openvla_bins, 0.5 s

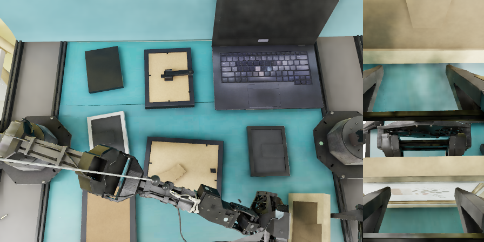R 358 272 663, -89 -2 46, 17 -94 29, 65. L 287 287 760, 83 28 48, -16 94 -29, 65. Camera 830, 0 -29 -96

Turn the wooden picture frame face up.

126 128 128 128 128 128 255 101 111 87 125 133 129 255
